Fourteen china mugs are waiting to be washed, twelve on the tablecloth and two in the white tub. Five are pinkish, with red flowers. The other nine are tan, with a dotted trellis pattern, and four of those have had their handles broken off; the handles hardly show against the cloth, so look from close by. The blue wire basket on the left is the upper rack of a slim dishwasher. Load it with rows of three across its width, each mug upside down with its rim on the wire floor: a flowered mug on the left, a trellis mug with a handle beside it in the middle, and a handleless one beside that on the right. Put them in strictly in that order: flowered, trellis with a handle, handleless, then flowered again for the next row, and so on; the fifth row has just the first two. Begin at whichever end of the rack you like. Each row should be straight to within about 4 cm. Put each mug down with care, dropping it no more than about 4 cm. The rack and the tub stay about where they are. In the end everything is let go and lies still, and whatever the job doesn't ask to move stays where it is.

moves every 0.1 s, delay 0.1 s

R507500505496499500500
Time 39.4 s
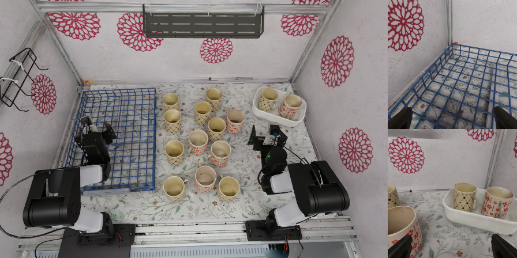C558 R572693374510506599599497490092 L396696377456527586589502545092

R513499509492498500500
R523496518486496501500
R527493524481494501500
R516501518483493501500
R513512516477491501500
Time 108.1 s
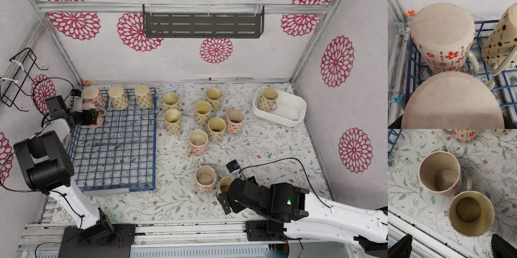C558 R528691307465583543587513547092 L381706402505568574600498495080

R526513501499505483500 L502500503503501500490
R525512501499505484500 L502500503503501500490
R525512501499505484500 L503500503
R525512501499504484500 L503500503
R523511500499503485500 L503500502
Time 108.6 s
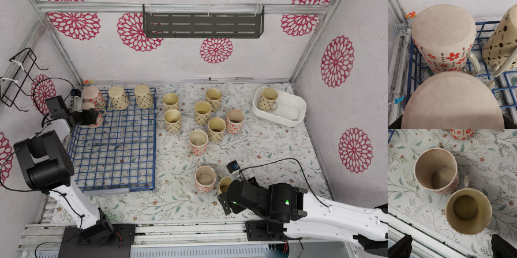C558 R529692307469585543589510545092 L381706402505567574600498495080

R521509499499502488500 L503500501
R517506498499502491500 L503500501
R513504498499501494500 L503500500
R508503498499500496500 L503500500
R504502498 L503500500
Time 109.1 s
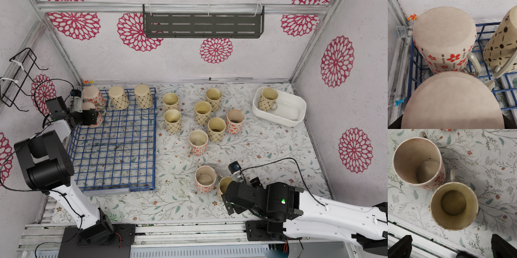C558 R534694307479587544590500543092 L381707403504566575600499495080

R501501499 L503500500
L503500500
L503500500
L502500500
hold
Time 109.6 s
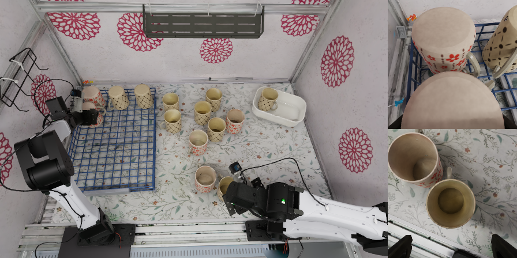C558 R535694307480588543590499543092 L381707403505565576600499494080

hold
hold
hold
R494509502500499502500 L500500500500499500514
R489519504501498504500 L500500500500499500512
R488532507501498504500 L500500500500499500511
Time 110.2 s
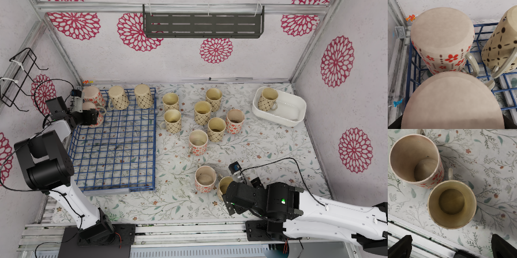C558 R534694307479587544590500543092 L381706403506565576600498494085

R489541509500497502500 L499502498
R488538516500497502500 L499496496
R484532520500497502500 L499489495
R485523522499497501500 L498477490
R486516520498497500500 L498464486
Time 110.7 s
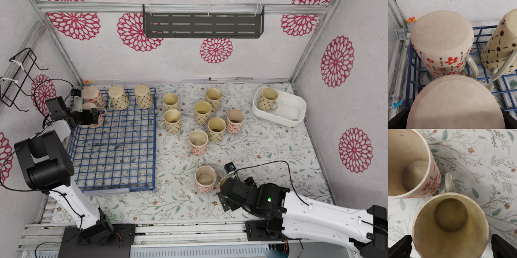C558 R532706312479587545591500542092 L381706403506564576600498494090

R491510512498498501500 L504453481499500498500
R494506503499498501500 L508448478500500496500
R496504498499498501500 L518458477498500490500
R498504497 L526472478495500486500
R499505497 L532483480493500482500
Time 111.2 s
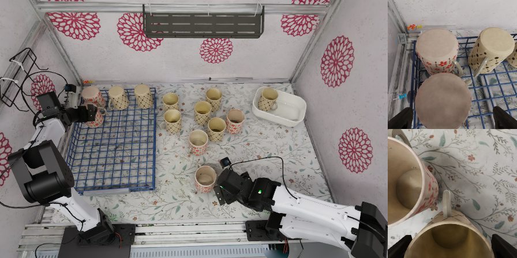C558 R530710318481587545591498541092 L385692397510564576600493494090

R499505497 L536486481493500481500
R499505497498498500460 L540483482494501480500
R499505496498498500460 L542480482495501480500
R505496494498499500460 L542481480494501480500
R509486492498499500460 L541485479493501480500
